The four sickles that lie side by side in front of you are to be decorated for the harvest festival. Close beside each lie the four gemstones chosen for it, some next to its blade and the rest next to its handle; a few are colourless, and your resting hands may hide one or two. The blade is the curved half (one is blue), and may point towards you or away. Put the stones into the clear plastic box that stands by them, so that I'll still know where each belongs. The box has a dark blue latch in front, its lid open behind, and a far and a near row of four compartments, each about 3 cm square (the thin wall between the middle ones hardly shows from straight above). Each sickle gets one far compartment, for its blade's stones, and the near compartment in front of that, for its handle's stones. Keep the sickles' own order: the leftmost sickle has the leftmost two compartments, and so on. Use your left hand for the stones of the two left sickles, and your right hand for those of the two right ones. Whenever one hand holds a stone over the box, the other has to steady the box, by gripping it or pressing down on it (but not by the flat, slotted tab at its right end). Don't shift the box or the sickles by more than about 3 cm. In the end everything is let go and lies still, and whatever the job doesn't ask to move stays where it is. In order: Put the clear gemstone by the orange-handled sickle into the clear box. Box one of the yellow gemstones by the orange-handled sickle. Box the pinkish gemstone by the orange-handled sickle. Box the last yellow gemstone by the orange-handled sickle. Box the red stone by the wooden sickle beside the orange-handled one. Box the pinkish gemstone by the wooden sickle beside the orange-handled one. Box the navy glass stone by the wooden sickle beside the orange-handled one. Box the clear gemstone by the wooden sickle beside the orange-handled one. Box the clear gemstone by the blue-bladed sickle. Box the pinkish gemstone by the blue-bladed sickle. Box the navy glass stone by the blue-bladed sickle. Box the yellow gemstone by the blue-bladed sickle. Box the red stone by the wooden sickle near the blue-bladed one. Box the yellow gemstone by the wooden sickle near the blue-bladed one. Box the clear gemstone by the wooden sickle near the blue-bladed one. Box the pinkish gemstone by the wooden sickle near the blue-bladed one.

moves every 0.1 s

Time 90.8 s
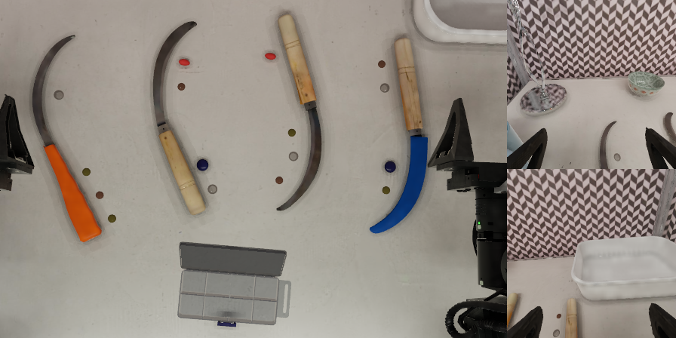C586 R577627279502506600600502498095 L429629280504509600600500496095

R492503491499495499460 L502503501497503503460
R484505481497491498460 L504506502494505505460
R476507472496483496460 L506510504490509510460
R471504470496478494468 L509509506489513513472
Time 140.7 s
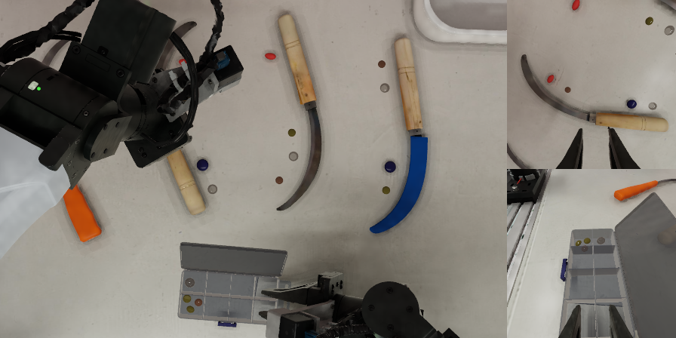C586 R510659218412547509508498600025 L484645279526595517546503411024

L503521534497522497500
L502523532497522497500
L502525528496522497500
L502526525496521497500
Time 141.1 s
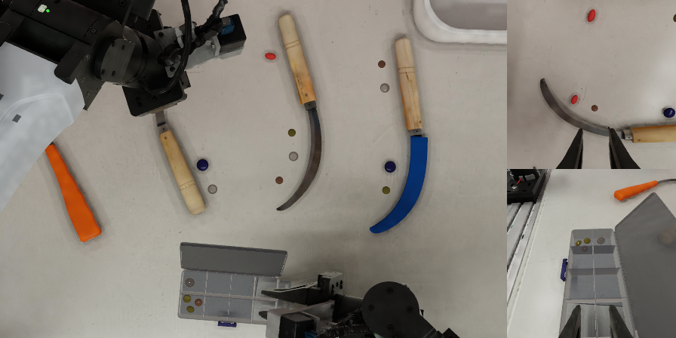C586 R510659218412547509508498600025 L484650292528595513529504404024

L502526518495521496500
L501526513495521496500
L501525507495521496500
L501524504495520496500
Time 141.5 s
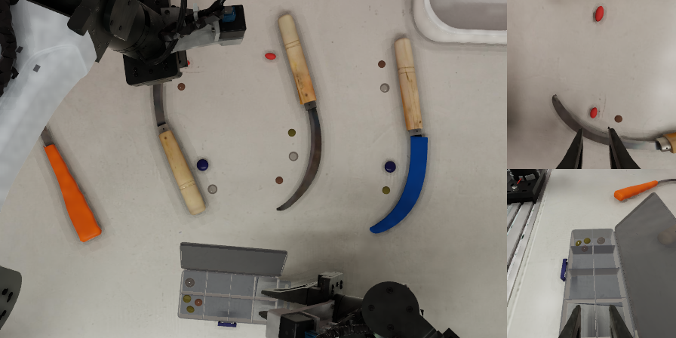C586 R510659218412547509508498600025 L484655299530595508512505401024

L502523499495517496500
L502521497494514496500
L501520495494509496500
L501519496495506496500
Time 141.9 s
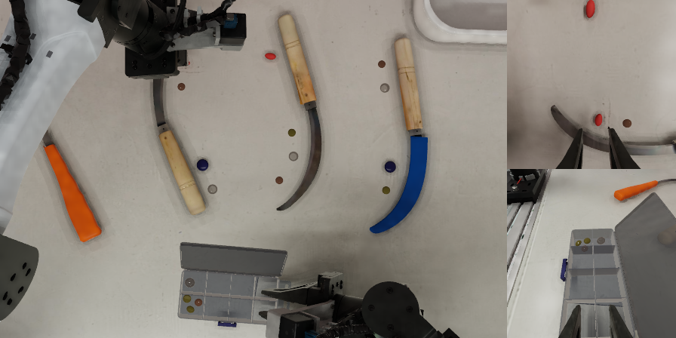C586 R510659218412547509508498600025 L484658300530595504501504400024

L501517495495504496500
L501517495495503496500
L501517495494502496500
L501517495494502496500
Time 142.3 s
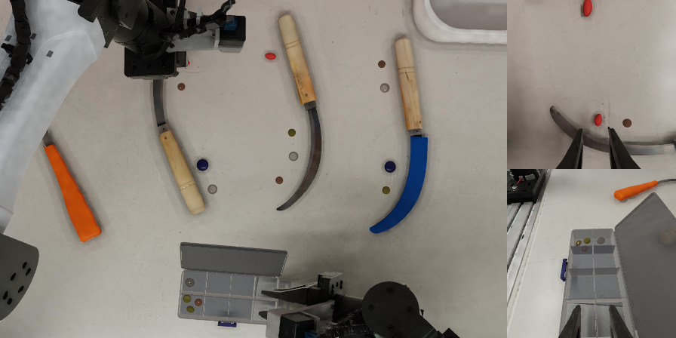C586 R510659218412547509508498600025 L484659300530595504499504400024

L501516495494502496500
L501516496495502496500
L501515497496501497500
L501512498497501497500
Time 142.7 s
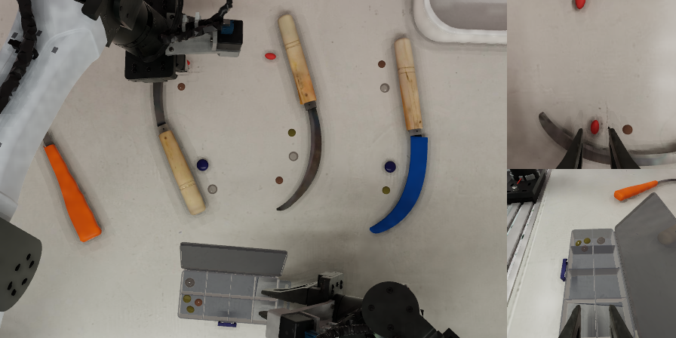C586 R510659218412547509508498600025 L484663299532595500499500400024

L502510498
L502510498
L501508499
L501505500
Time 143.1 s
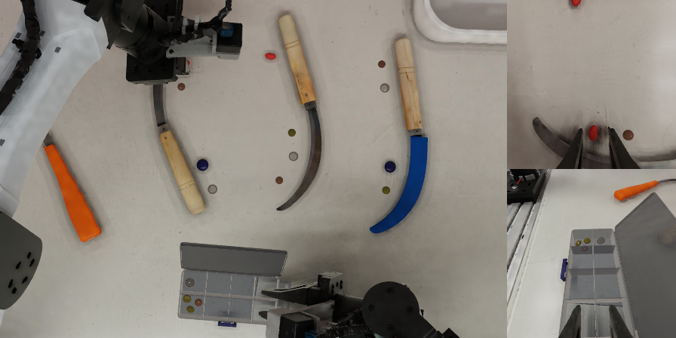C586 R510659218412547509508498600025 L484665299533594499498499400024

L501503500
L501502500
L501502500
L500502500
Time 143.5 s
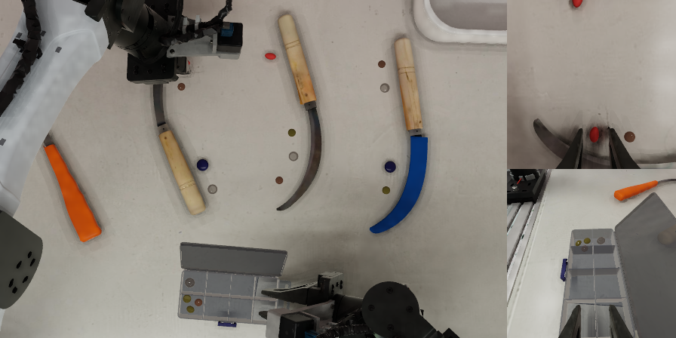C586 R510659218412547509508498600025 L484665299534594499498500400024

L500502499
L499502499
L499502499
hold
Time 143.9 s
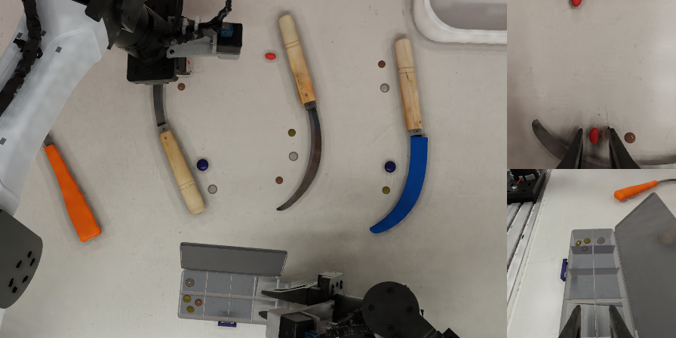C586 R510659218412547509508498600025 L484665299534594499498499400024

hold
hold
L499501500
L498501501
L498501501
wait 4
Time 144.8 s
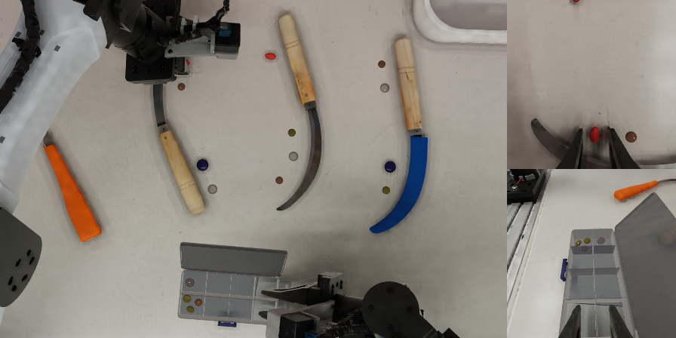C586 R510659218412547509508498600025 L484666299534594498498499400024

L500499501501500501481
L500499501501500501481
L500499500500499501491
hold
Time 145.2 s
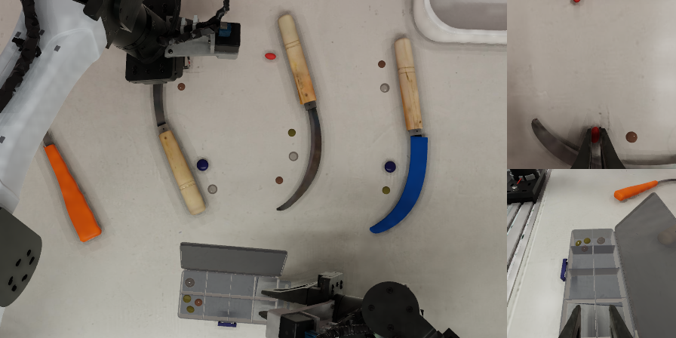C586 R510659218412547509508498600025 L484666299534594499498499400008

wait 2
L500494500
L500488499500497501500
L501477491500493501500
L502467484501488500500
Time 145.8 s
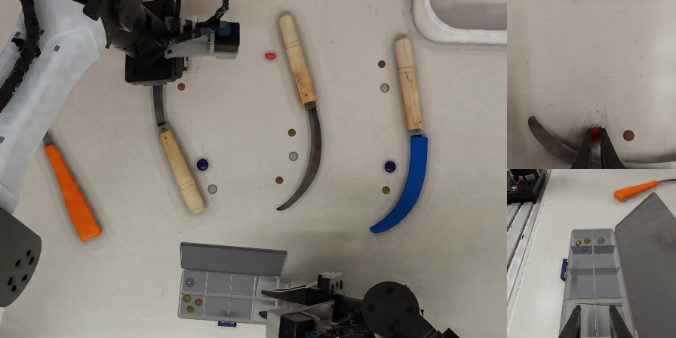C586 R510659218412547509508498600025 L483666299533594498500498400008

L504457473502486500500
L509449469504485500500
L514449471507484498500
L515454473508484498500
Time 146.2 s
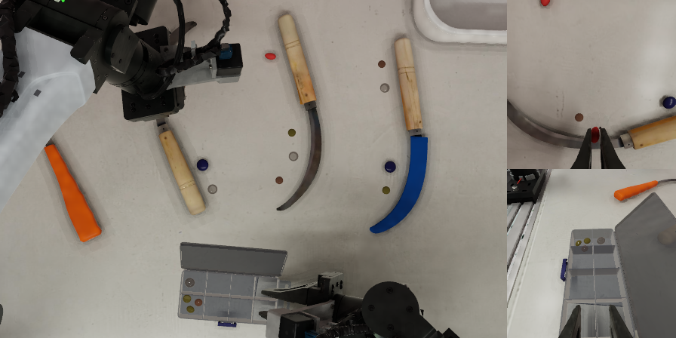C586 R510659218412547509508498600025 L484658286531595498513493401008

L512463472507483498500
L511468473507482499500
L510470472506482498500
L511469472507482498500
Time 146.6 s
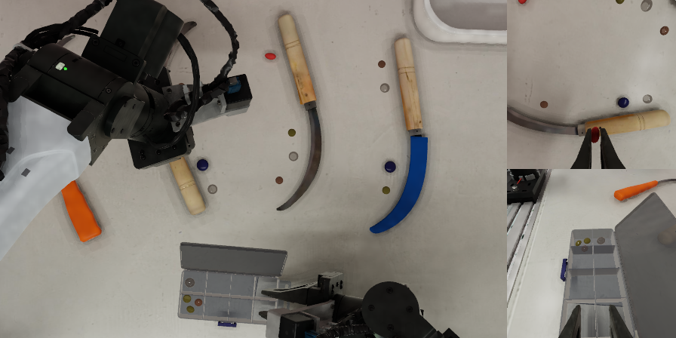C586 R510659218412547509508498600025 L486652273529596502527494404008

L511470471507482498500
L510471470507481498500
L510473469507481498500
L509475469506481498500
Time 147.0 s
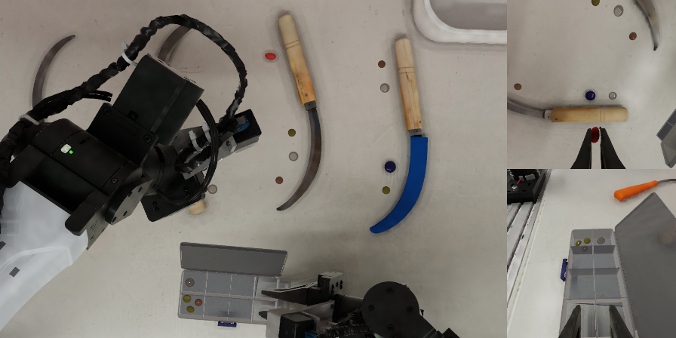C586 R510659218412547509508498600025 L489646259526596508542496410008

L508477469506481498500
L508479468506480497500
L507482467506480497500
L508483467506480497500
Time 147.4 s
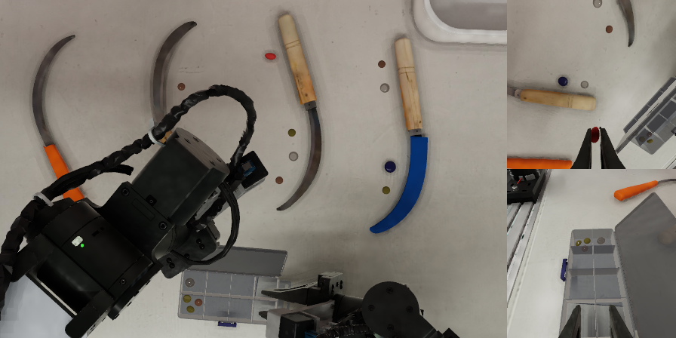C586 R510659218412547509508498600025 L491644246523597512555498417008

L508486468506480497500
L507489468506480497500
L506494468506479497500
L506498469506479497500
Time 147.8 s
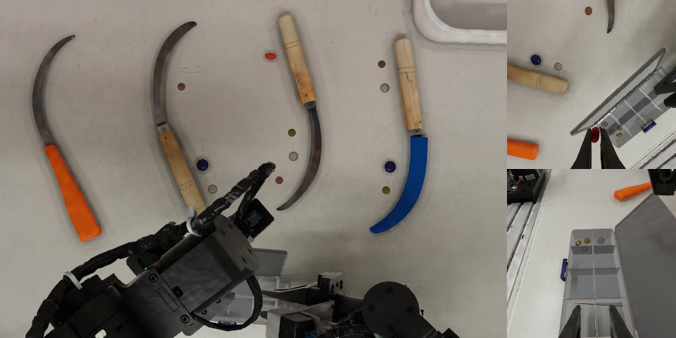C586 R510659218412547509508498600025 L494644232519597516566499425008

L506503474506479496500
L505507479506478496500
L504509487506478495500
L505508493506478495500
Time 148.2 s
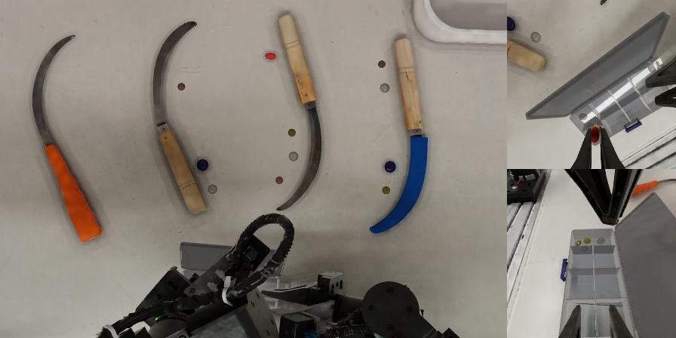C586 R510659218412547509508498600025 L494649223514597518576501435008

L505507499506479495500
L505508501506480495500
L504510503506481497500
L502511503505481498500
